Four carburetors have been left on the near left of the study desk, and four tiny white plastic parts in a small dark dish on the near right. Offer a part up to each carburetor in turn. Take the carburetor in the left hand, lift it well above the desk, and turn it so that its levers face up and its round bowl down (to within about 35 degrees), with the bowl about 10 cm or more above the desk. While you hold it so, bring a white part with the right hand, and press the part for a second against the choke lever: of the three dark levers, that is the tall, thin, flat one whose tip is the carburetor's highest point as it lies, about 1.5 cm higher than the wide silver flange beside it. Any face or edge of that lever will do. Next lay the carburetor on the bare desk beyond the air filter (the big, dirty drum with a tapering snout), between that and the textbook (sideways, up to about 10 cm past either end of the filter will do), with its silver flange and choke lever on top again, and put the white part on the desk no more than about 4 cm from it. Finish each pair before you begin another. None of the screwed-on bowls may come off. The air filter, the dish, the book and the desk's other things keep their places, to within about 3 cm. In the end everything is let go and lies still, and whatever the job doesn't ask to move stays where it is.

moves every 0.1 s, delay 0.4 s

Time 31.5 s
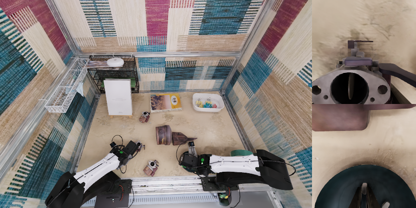C551 R551721321491585551599504511007 L439720318470592527576506565067

R482444511503488501495 L512411528522519511490
R487443510503488499495 L513410525523520511490
R492444508503487498495 L526422529523523508490
R495444507503487498495 L539432535523525504490
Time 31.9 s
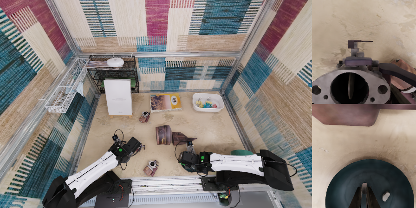C551 R547715320487589543598505519007 L445700328471584547585500552067

R497443506502486499495 L549453539521526500490
R497442506502486499495 L557465542520525496490
R497443505502485500495 L560473542520525493490
R497444504502484500495 L563480540519525490490
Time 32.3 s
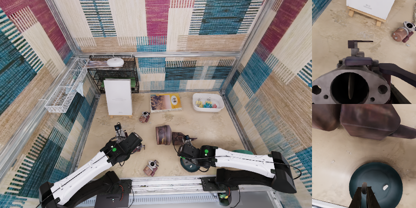C551 R543700320482590539595506531007 L451677336478570568595500531067

R495446504501483501495 L561485536519525489490
R492446505501483501495 L560483534520526488490
R486449507500482502495 L555479532522525487490
R481451508500481503495 L553474531523525486490
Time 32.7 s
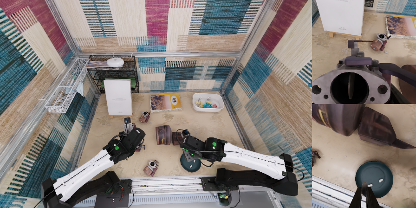C551 R541684320475591533589509544007 L464674346492560579600501509067

R475457511500481504495 L550470527526525486490
R470460513500480506495 L547466524527525486490
R466465518500481507495 L542462518530525486490
R463468521501482509495 L539457515532525487490
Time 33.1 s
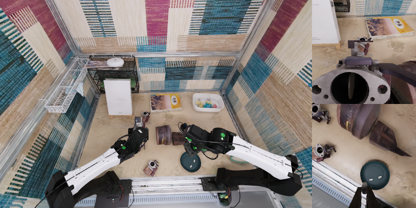C551 R536669321468591524581514557007 L475680353509554584599501489067

R461470523502483510495 L535452509535524487490
R460471524503483510495 L532447505537524488490
R460472527504484510495 L527441498539524489490
R460474529505486511495 L523436494541523490490
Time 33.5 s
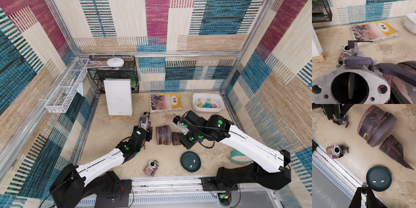C551 R526660325460591513569521569007 L483684358525543587596502472067

R461478529505488510495 L519434489541521490490
R460480530505490509495 L516434485541520491490
R464484526505493507495 L513435483537518491490
R470489522505496505495 L511436482535516491490
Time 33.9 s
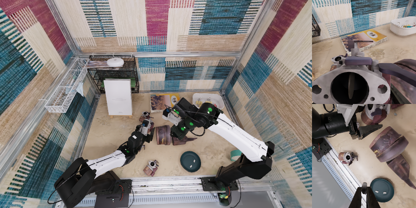C551 R514655332451587503556529578007 L486684359539528588590510458067

R479492517505498503495 L510439484531513490490
R483491515506499502495 L510445484527512491490
R486491513506500502495 L508451486522510491490
R489492512506500502495 L507454488519509491490
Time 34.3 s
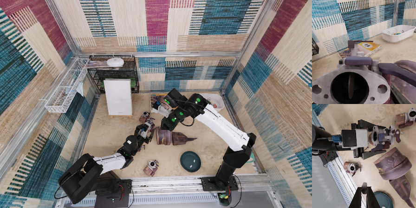C551 R503652339446584499548532582007 L487680357548511587585520451067

R493493510505500502495 L507457489517508491490
R494492509506500502495 L506459489516508491490
R494492508506500502495 L506461489515508491490
R494491509506501502495 L506463490514508492490
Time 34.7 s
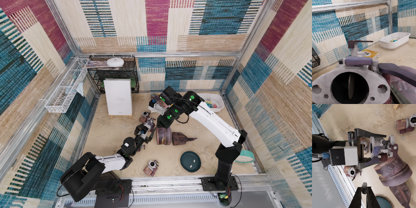C551 R499652341446584498547532582007 L488677356551503586583524450067

R494491509506501503495 L505467491512506492490
R494492509506501503495 L503471492511505493490
R495494508505501502495 L501475495509503494490
R496494507505501502495 L500482496506501496490
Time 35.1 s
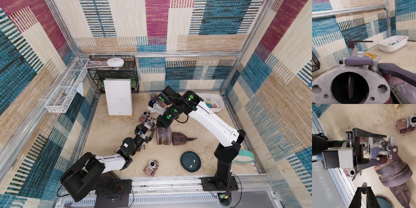C551 R499652341446584498547533582007 L489674355554498584582525448067

R497496506504501501495 L499488499504500497490
R498499503 L499495500
hold
L500503502
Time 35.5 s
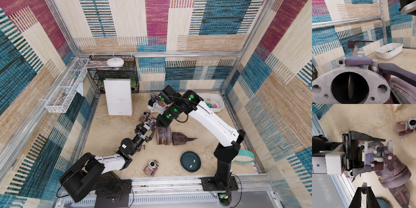C551 R498651342444583500547531583007 L490668353558489581580525446067

L500505502
L500506502
L500506502
L500505502
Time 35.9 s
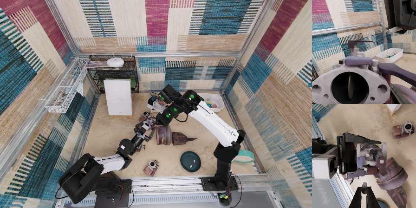C551 R498650343444583503547529583007 L490665352558485580581525447067

L500504501
L500503501
L500503501
L500502501
hold
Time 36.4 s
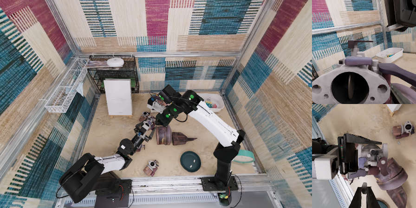C551 R498650343444583503547529583007 L490666353558486580581525447067

hold
hold
hold
hold
hold
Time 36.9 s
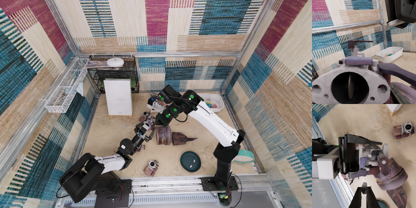C551 R498650343444583503547529583007 L490667353558487581581525446067

R498506499499499499495
R495513497498498497495
R493519496497498496495
R493522496496498495495
R495521498496498495495
R496519499497499495495
R498515499497499496495
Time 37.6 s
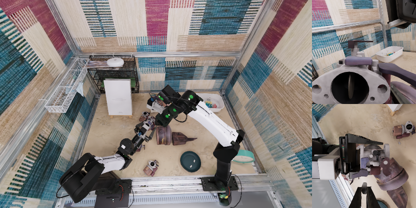C551 R496652343445584501547529583007 L490667353558487581581525446067

R499512498498499497495
R500509499
R501508498 L500498499
R501508499 L500498499
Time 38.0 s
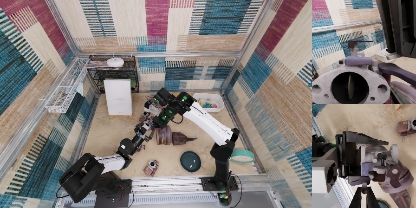C551 R494657342448586498547530583007 L490667353558487581581525446067

R501508499 L500498499
R501508498 L500498499
R501508498 L500498499
R501507498 L500497499
R501504497 L500495499
R501503497 L500493499
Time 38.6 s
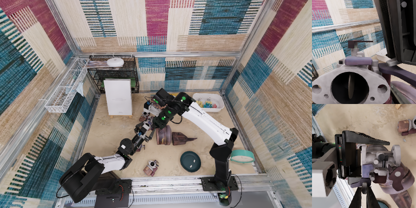C551 R494657342449586498547530583007 L490668353558488581581525446067

R501502497 L500492499502500498490
R501502497 L500492499502500498490
R501501497 L500492499503500498490
R501501497 L500492499502500498490
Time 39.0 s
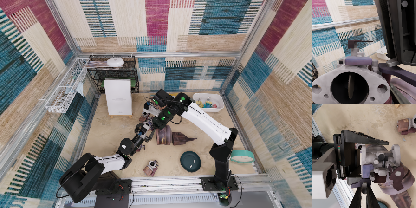C551 R494659343449586498547529583007 L490669353557490581581525446067

R501501497 L500492499502500498490
R501501497 L500492499502500498490
R501501497 L500493500
R509495495 L499493500
R518488492 L500493500
R533486506501499500495 L500493499
R548486521505499501495 L500495500
R558495545510499502495 L503502508496499499490
R558501563515499504495 L508513517489498501490
R551503570520497506495 L516529531478496503490
R544504571524495508495 L522545543468495505490
R540509570524494507495 L528561552457492506490
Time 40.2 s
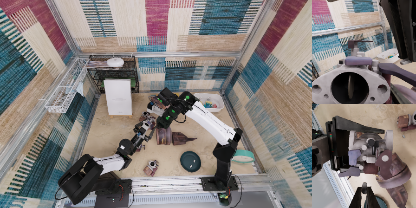C551 R505660346452587496546529584007 L489662352557481580582525448067

R538512570524494506495 L529573556450490507490
R535518570522495504495 L526579551447486509490
R532526569520496502495 L520583545447484510490
R529540566515497500495 L512584534448482512490
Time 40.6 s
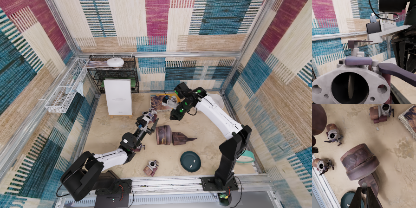C551 R523670365452587503546522586007 L494656363552484584585512449067

R528551564511498499495 L506584526449480513490
R526548556510498500495 L499581517452478515490
R525541549509499500495 L494577509454477516490
R522527540510499501495 L487574501456476519490
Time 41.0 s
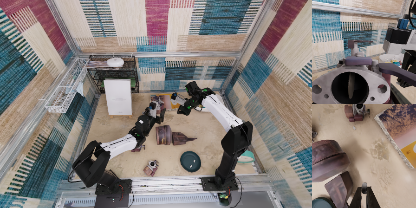C551 R534679380451586512544512589007 L504660379544510589590493457067

R518518535510500501495 L480571495458476521490
R514510527508500501495 L473571489459476523490
R511506523507501501495 L467571484459476525490
R509501518506501501495 L464588483455480524490
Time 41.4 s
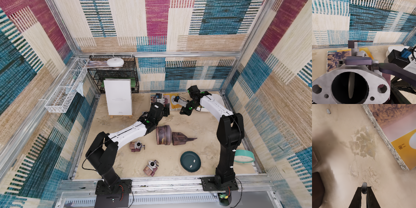C551 R542699393453587512543510590007 L509667390528539587596481477067

R508497515505502501495 L461603482451485523490
R507495513505502501495 L461615478452491520490
R507495512504502502495 L459617476454494517490
R507495512504502501495 L463602470463497515490
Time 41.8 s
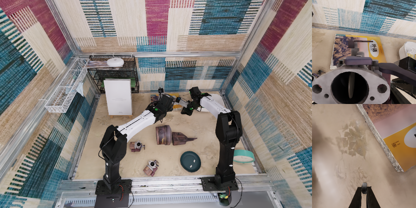C551 R545705398453587515541507591006 L511674396508565576598483504067

R507494512504503501495 L472583469472499513490
R506495511503502501495 L479561469480500511490
R503495508502502501495 L479553470483500511490
R501496506 L478548471483500512490
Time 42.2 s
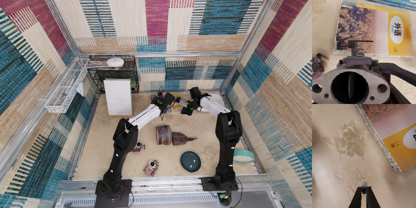C551 R546705398453587516541506591006 L506699398499585552598492515067

R499495504 L478543472484500513490
R499496503 L478541472484500513490
R499497501 L477541471483500514490
L476542470483500514490
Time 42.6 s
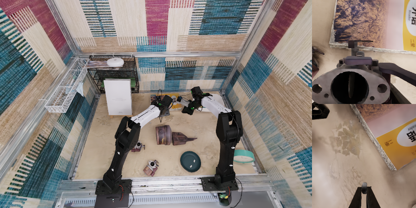C551 R547705400453586518542505590006 L505705398500587549598491516067

L475542470483500515490
L476539470483500514490
L478530473485500513490
L481517478489500510490
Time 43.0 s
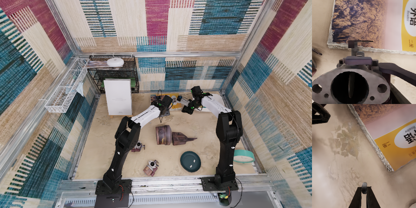C551 R547704401452586519542504591007 L506706398501587550598490516067

L485507484492500507490
L488502488495500505490
L491499491496500504490
L494498493498500503490
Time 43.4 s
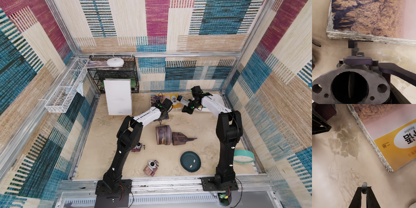C551 R547704401452586519542504590007 L503715394494591541599499516067

L496496497
L498496500
L499495501
L500495501
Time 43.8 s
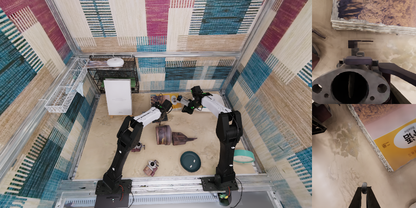C551 R547704401452586519543504590007 L500716391491593536599504516067

L501495501
L501495501
L501495501
L501495501
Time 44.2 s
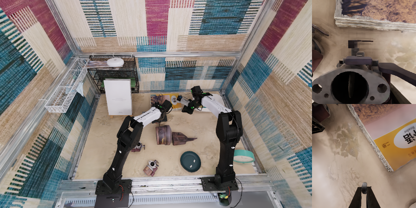C551 R547704401452586519543504590007 L500717391489593536599505516067

L501495501
L501496501
L501497501
hold
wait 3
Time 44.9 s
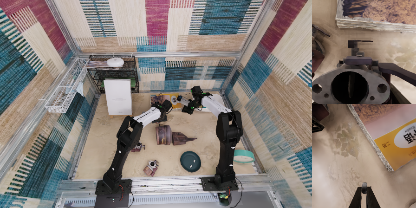C551 R547704401452586519543504590007 L500716391490593536599504516067

L500505501
L501509501
L501512501
L501513501
L501514502
L501513501
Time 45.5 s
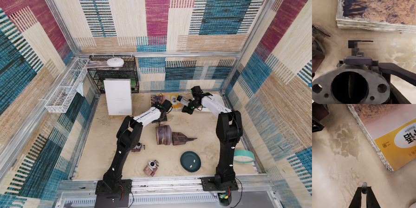C551 R547704401452586519543504590007 L500716391490593536599504516067

L501511502
L501511501
L501510501499500501514
L500509500499500501513
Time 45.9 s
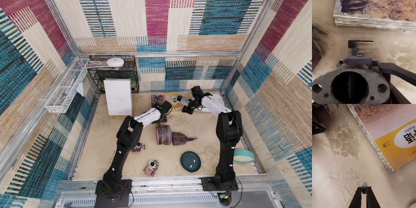C551 R547704401452586519543504590007 L500718390490592537599504516067

L500508500498500501511
L500509498497501501500
L501505495497501501500
L502500494497501501500
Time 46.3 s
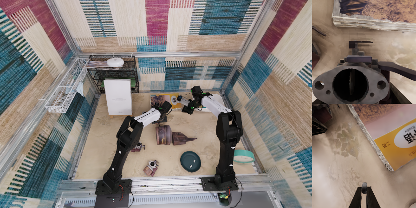C551 R547704401452586519543504590007 L500718392490592539599503517078

L503488493498501501500
L504477490499501501500
R490503502500497500495 L506462486500501501500
R480505503500495500495 L506452483501501502500
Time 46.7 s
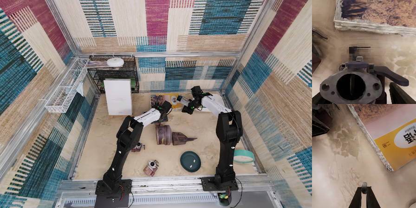C551 R547704401452586519543504590007 L500717392490591540598503517078

R460513503499490500495 L504450476500504502500
R440524499497485499495 L499453471499507503500
R430535493495483499495 L495461462496513503500
R430540489494483498495 L493468457494518504500
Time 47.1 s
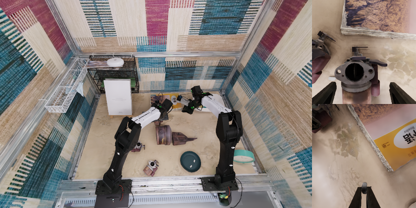C551 R547702402452586520543503590007 L501705391491589544599502516078

R446540489495487498495 L491479448492526505505
R458537492497490499495 L493488443491533505505
R474532495498494499495 L495497438491538505505
R482528499500496499495 L499501437492541504500
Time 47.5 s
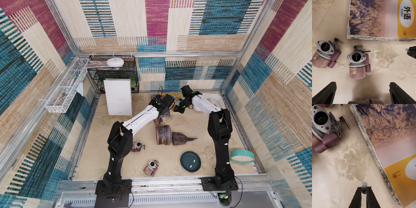C551 R529708403450586512530504595006 L502686385496586551600499510078

R487521502 L504508435493540503500
R490516503 L509512435494538501500
R492512502 L512518436494533501500
R493509501 L513520437494529500500
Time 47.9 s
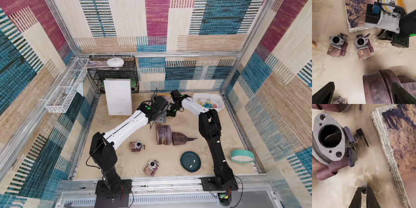C551 R515719400450587503521508597007 L495674367508586550598503479085

R494509500 L511524438493523501500
R495509500 L509527438491518501500
R495509499500499499514 L506529439490512502500
R495508499500499499512 L502531439489508503500
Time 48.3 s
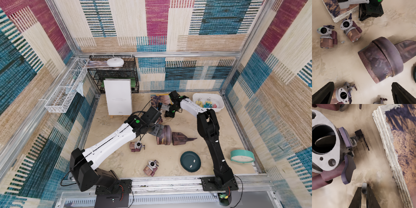C551 R514720401450586504520507598006 L495674347523587545586504449085

R497503499500499500509 L496534440489503505500
R499496500 L489536442490499507500
R504477502501500501500 L482540447492496508500
R508460503501500503500 L477543450493494508500
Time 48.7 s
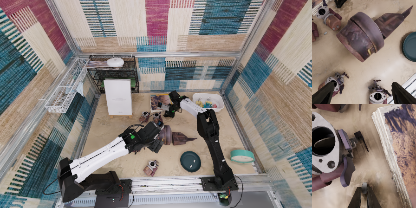C551 R513721401450586504520507598018 L497678328530587538576502435085

R518436493500499503500 L477545462494494508500
R527415482500497504500 L479545473495493507500
R537404463501493503500 L486542487496494507500
R544399449503490502500 L493537494497495505500
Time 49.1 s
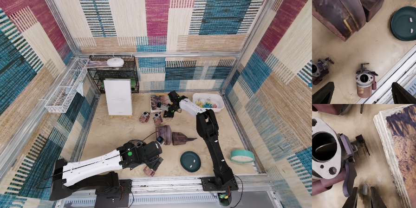C551 R512719401449586504519507598018 L494687310530589534573501432085

R547413431502486501500 L499527496497497503500
R547434417499484499500 L501522496497498503500
R547456409496483497500 L501517496497499503500
R547468407496482496500 L500514495497500504500
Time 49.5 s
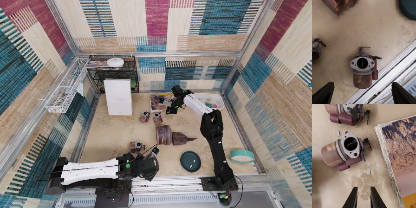C551 R520696395447585504515505599018 L488698305525591533576503435085

R546476403497481497500 L498514495497500505500
R544481401498480498500 L497513495497500506500
R541492398498478499500 L496514495497500506500
R537502399497476500500 L495514494496501507500
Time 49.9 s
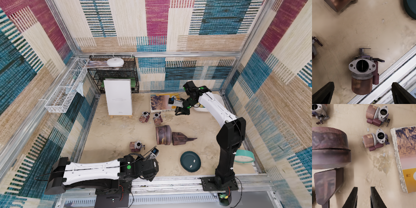C551 R532677371449586497500504600018 L489700305526590534577502436085

R531522402497472500500 L496512495497501506500
R526536406497468500500 L497508496497501504500
R515556419497463501500 L497504496497501502500
R505569432498459502500 L498502496
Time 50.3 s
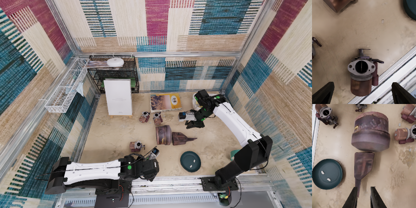C551 R544673341452587487480504598018 L489701305525591534577503437085

R500571452499464503500 L498502497
R499566468502470504500 L498501499
R499553485504482505500
R499545493504489505500
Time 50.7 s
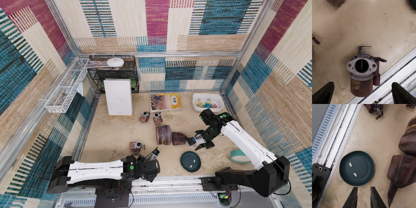C551 R551690313462586467449510585018 L489703304523592532577504436085

R500532498504495504500
R500523498502497503500
R501512497501498502500
R503507494
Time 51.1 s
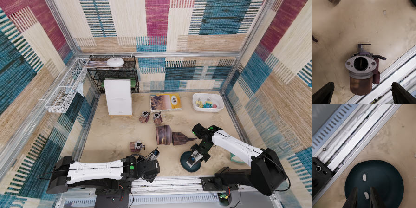C551 R551709305469585458430510571018 L488703303522592531577503436085

R504504491
R506503489
R506502489497499499500
R506502488497499499500
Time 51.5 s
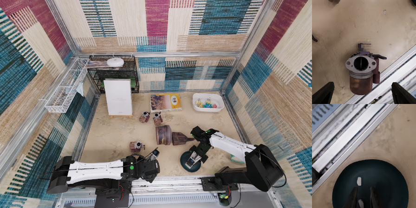C551 R550714307467586461429504570018 L488703303522592531577503436085

R505501490497499499500
R504499493
R502497495
R502498496
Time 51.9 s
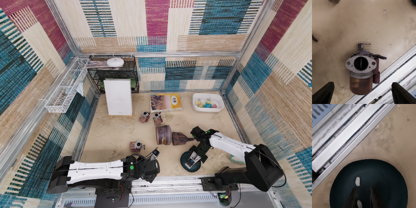C551 R550715306468586461428505570018 L488703303522592531577503436085

R501499497
R501500498
hold
hold
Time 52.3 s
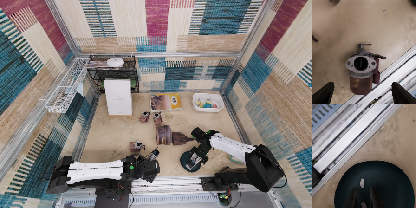C551 R551715304468586460428506569018 L488703303522592531577503436085

hold
hold
R500505501500500500507 L502508500
R501509502500499501507 L503517501500501500500
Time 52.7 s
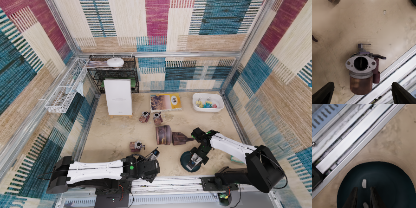C551 R551715304468586459428506569018 L488703303522592531576503436085

R501513502500499501505 L504527501500502500500
R499515504 L506533502
R498514506 L508531502
R497512508503500502500 L510527502500501496500
R497509508503500502500 L512518502501500495500
R498508508503500502500 L511513502501500495500
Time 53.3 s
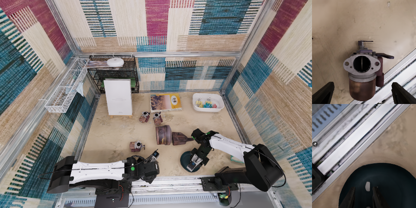C551 R552718302470585456427508567025 L487711303520593531575506434085

R498506507 L511507502500500496500
R499506507 L509504502500500496500
R499504506 L507502502
R499504506 L505502501
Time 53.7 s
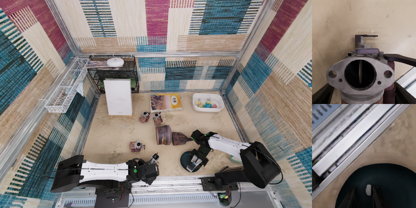C551 R552720302469585457426507567025 L487719303520593531575506434085

R499503505 L503501501
R499503505 L503501501
R499502504 L502502500
R499502504 L502502500
